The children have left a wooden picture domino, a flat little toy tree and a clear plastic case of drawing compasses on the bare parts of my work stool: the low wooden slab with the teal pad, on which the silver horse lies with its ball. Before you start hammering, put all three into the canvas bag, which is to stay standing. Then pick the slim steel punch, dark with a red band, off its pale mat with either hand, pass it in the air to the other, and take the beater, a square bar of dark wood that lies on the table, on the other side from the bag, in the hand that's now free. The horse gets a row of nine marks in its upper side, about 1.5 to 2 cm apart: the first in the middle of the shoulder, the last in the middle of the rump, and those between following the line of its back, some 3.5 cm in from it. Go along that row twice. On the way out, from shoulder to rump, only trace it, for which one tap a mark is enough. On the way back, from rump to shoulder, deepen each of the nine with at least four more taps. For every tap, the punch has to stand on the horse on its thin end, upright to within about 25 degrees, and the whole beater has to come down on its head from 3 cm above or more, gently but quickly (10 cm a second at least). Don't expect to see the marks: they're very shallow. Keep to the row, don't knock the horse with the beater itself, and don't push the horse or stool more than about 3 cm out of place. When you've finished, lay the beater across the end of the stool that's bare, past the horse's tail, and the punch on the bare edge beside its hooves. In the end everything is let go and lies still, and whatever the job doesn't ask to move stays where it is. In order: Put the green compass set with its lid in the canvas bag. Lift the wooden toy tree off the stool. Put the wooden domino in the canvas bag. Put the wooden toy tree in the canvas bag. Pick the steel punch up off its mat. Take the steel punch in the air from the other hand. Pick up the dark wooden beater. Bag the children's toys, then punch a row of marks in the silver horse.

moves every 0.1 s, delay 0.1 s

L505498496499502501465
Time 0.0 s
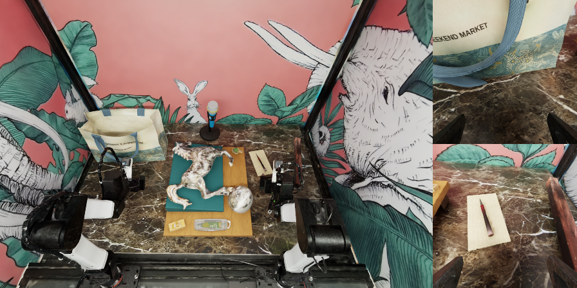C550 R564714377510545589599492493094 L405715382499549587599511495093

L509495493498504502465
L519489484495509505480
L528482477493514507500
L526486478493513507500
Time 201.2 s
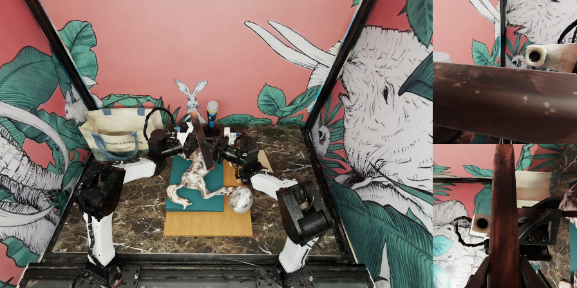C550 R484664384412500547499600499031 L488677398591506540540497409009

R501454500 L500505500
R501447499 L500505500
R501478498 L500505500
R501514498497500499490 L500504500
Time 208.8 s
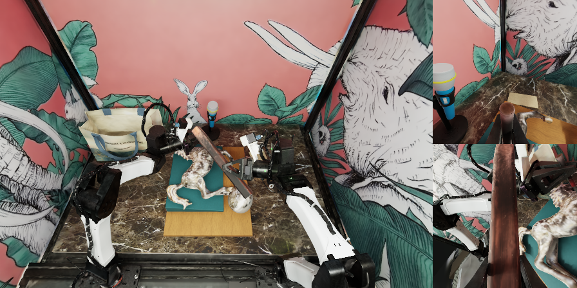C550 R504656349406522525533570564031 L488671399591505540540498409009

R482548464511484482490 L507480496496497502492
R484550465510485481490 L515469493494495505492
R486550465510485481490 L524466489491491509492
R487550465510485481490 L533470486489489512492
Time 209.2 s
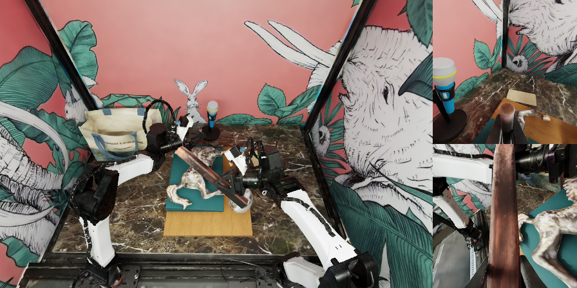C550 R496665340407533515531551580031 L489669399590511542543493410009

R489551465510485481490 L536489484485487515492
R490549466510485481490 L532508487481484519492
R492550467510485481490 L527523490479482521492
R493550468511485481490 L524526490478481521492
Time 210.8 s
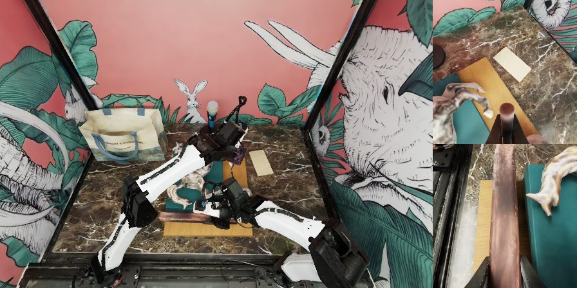C550 R486707325428569506504496600031 L523680379543576548582489444009

R505528488494499497490 L498556492491492514492
R505522488494499497490 L497547495494494511492
R505519487493499497490 L496543496495494510492
R506519486492499496490 L498537495496494508492
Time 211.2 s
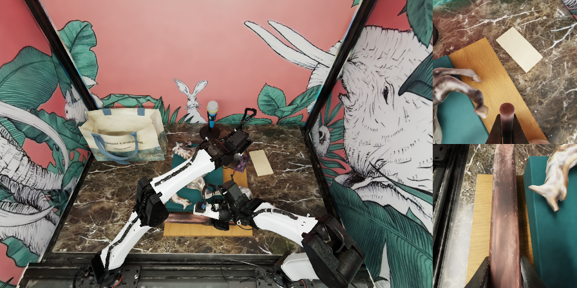C550 R486710325427568507504495600031 L523693378532584544586493450009

R507519485492499495490 L499537495496494508492
R508520484491499495490 L500536495496495507492
R508520484491499495490 L501530495497495506492
R507518485492499496490 L499524495498493505492
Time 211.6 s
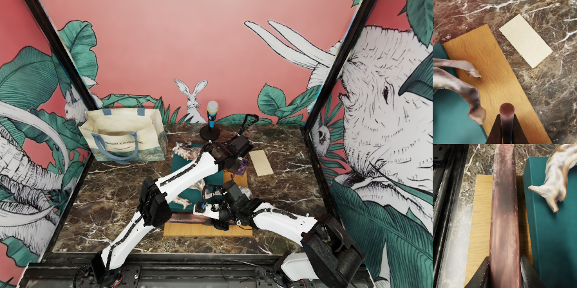C550 R486711325428569507504495600031 L522700377527587541588495453009

R504511488493499497490 L498521496498491504492
R502504492495499499490 L498521496498490503492
R502503492496499499490 L497522496497489503492
R501503493496499499490 L497522496497490503492
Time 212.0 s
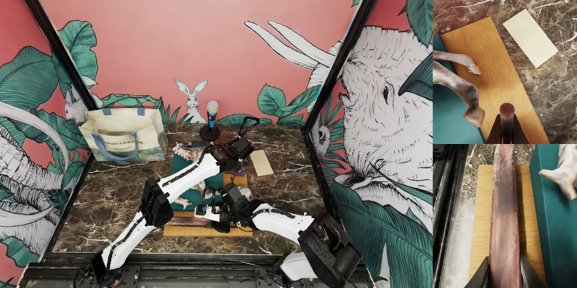C550 R487714324429570505504497600031 L522703377525588541591493459009

R501503493496499499490 L496522496497490503492
R502503493496499499490 L496519496497490503492
R502503495497500499490 L496517496498492504492
R501502499 L496516496499494504492
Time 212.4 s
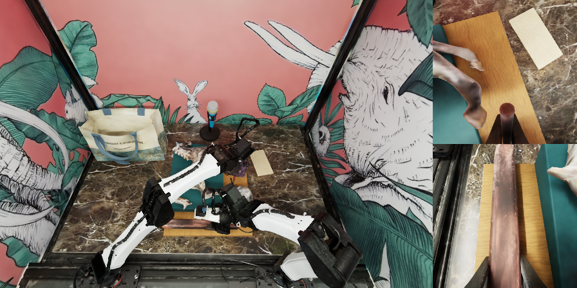C550 R487715322429571502503500600031 L521704377523588541594491467009

L497516495499496505492
L497515495500497505492
L498514496500498505492
L498514496500499505492
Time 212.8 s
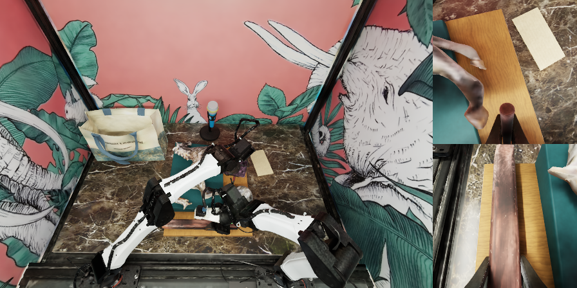C550 R487715322429571502503501600031 L521705377522589541595490470009

L499513496500499505492
L498512497499499504492
L497510498499499503492
L498502500
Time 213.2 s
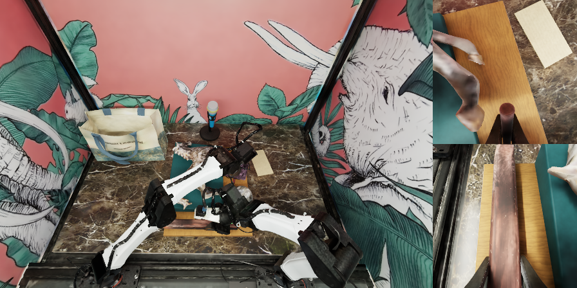C550 R487715322429571502503501600031 L521709375518590541596494471009

L499496501
L500495501
L500496501
L500496501
L500496501
L500496501
L500496501
L500496501
L500496501
R501501500500500499514 L500498500499500499492
R501501500500500499514 L501500498498500499492
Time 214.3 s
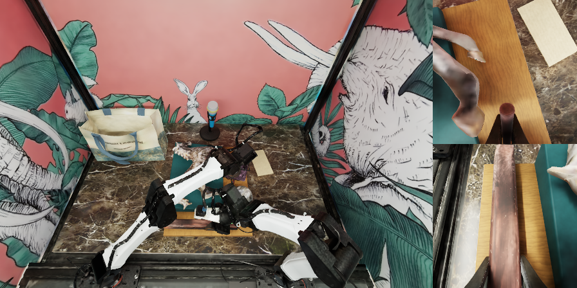C550 R487715322429571502503501600031 L520710375517590541596495471009

R501501500500500499514 L500505496496500499492
R500499503 L500509494493500499492
R499497505503500501500 L500514493492499499492
R499497505503500501500 L500518491491499500492
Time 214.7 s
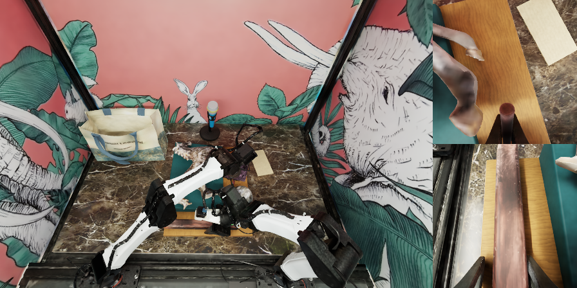C550 R487716320430572500504504600044 L520710375517590539596494472009

R500492505503500501500 L500520493492499500492
R502488505 L499521494492499501492
R508478505 L499520496493500501492
R512467505503499501500 L499519497494500501492
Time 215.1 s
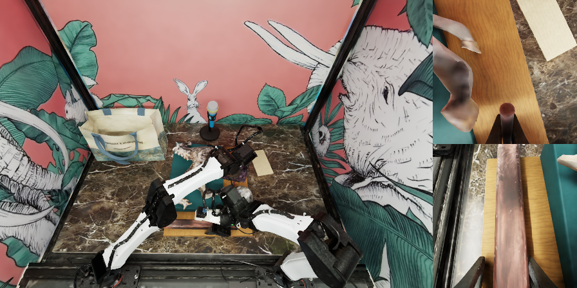C550 R488716320431572499504504600044 L521711373518592535596492473009

R518459505503501502500 L499517499495500501492
R522458503503502502500 L498516499496500501492
R530462499501507500500 L498515500496500502492
R534465497500511499500 L498515500496500502492
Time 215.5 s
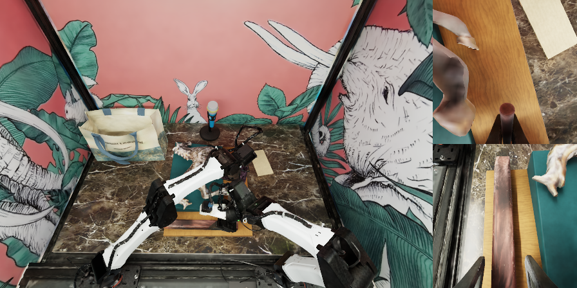C550 R493705322429571504507501600044 L521712372518592534596491473009

R525475497499509499500 L499513500497500501492
R527477499499512499500 L498509499
R531478502498516498500 L499504498
R530478504499516499500 L499504498
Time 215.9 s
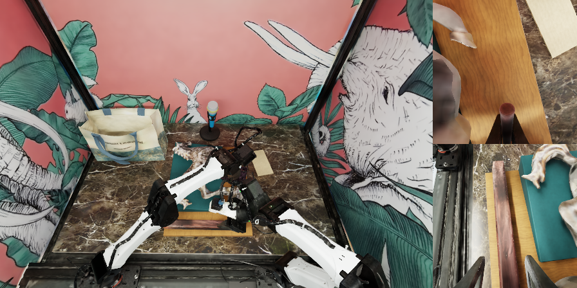C550 R501697320430570510516502599044 L521715373518593531596491473009

R533474505501519499500 L499503498
R536476506500521499500 L499503498
R531482505500518498500 L499503498
R530483506500519498500 L499503498
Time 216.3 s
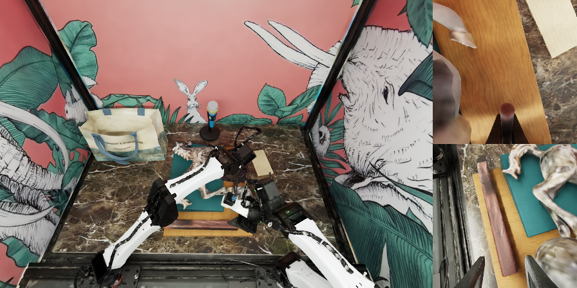C550 R511691321432570523533502594044 L521715373518593531596490473009

R527486507500518498500 L499503498
R527486508500518498500 L498503498
R525486509501517499500 L498503499
R520486508502515499500 L498503499
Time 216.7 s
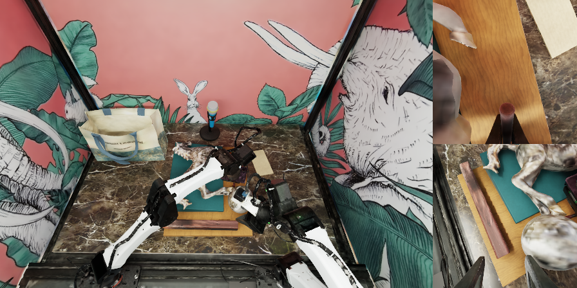C550 R519688323437571532548503588044 L521715373518593531596490473009

R518488507502513499500 L498503499
R515489507502512499500 L498503499
R515488507502511499500 L498503499
R512490507502509499500 L498502499
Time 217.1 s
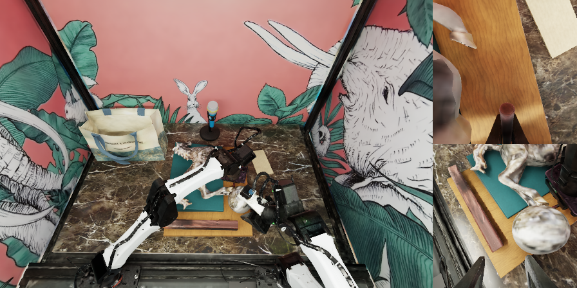C550 R523686323441571539557503582044 L521715373518593531596490473009

R512489507503509499500 L499502500
R512488507504509499500 L499502500
R512488506504508499500 L499502500
R510489506504507499500
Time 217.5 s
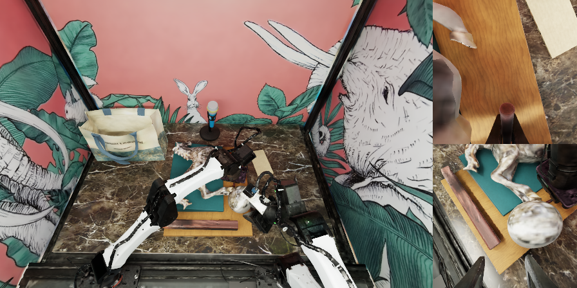C550 R525686324444572542562503578044 L521715373518593531596490473009

R507490505504505499500
R505490505504504499500
R505490505504503499500
R505490505504503499500
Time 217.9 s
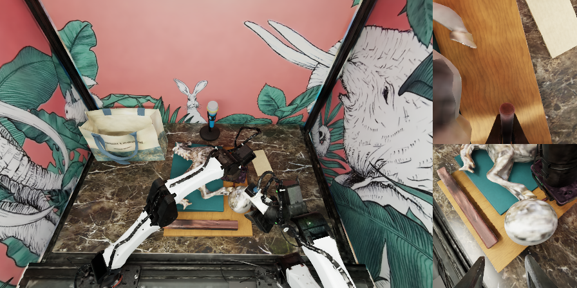C550 R526685324445572543565503576044 L521715373518593531596490473009

R504492504503502500500
R503495503
R501499501
hold
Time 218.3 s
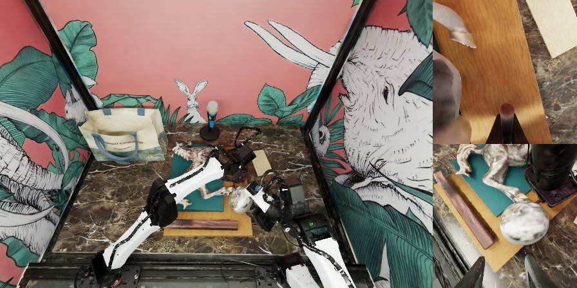C550 R528683325447571547566501575044 L521715373518593531596490473009

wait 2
L499501500500500501514
L499501500500500501507
L500500500500500500505
L506488504502500496500
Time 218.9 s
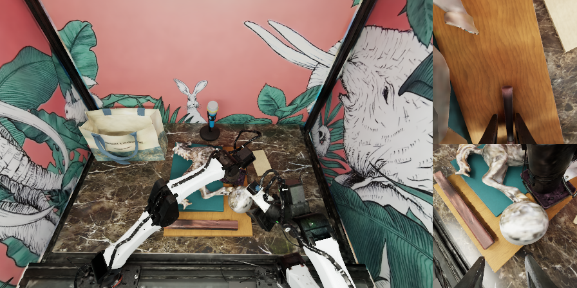C550 R528683325447571547567501575044 L518718372513595529596494474017

L507488503502500496500
L507488503502500496500
L507489503502500496500
L505490502502500496500
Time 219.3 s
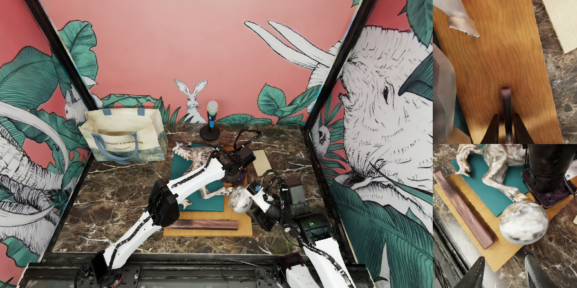C550 R528683325447571547567501575044 L519718372514594530596494474016

L504492502501500497500
L503494501
L503493501
L503489500501500497500
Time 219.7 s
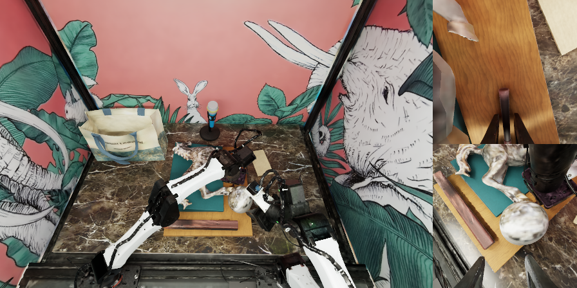C550 R528683325447571547567501575044 L519717372515594530596493474016

L503485501502500497500
L502473501503500495500
L501461501505500494500
L497448499505500492500
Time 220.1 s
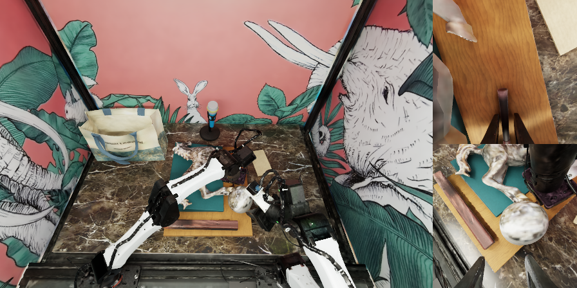C550 R528683325447571547567501575044 L520717372516594530596492473016

L492440497505501492500
L481440495504502494500
L472444493503504496500
L457451491502506498500
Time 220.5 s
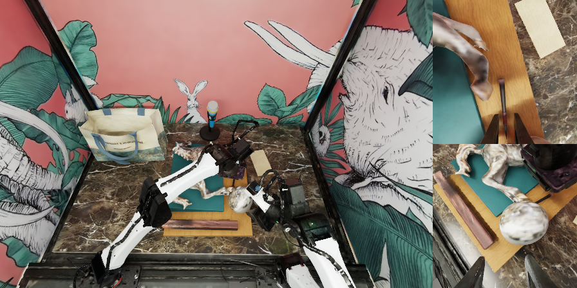C550 R528683325447571547567501575044 L517702371522592533595487472016

L448454493502507499500
L449460494502507499500
L456463495503508498500
L462471493503508499500
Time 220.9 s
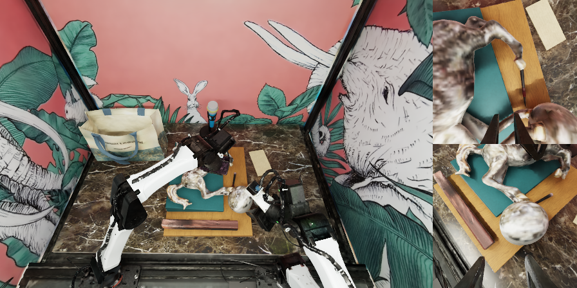C550 R528683325447571547567501575044 L501689368523592532594487469016

L462478490502509500500
L462480490502509500500
L461479490502508499500
L473482494502506499500
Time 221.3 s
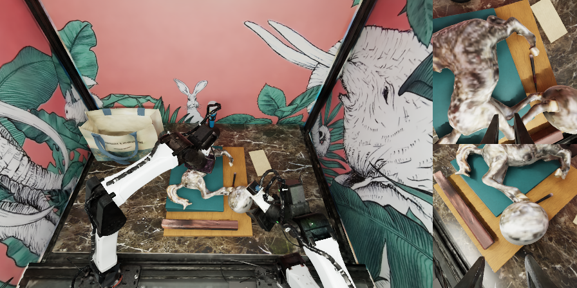C550 R528683325447571547567501575044 L489683366525592531592487464016

L477484494503506499500
L478489493502506500500
L475492492501506500500
L477489494501505500500
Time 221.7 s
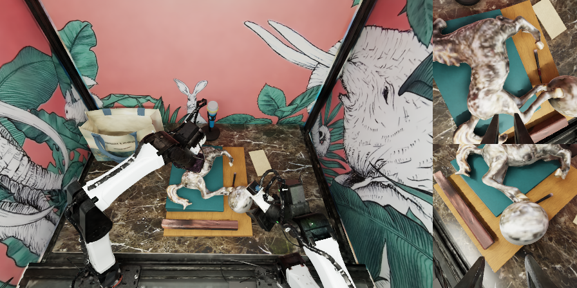C550 R528683325447571547567501575044 L481678364527591532591487460016

L481489494502505499500
L485492493501505500500
L486496492500504501500
L488495494500503500500
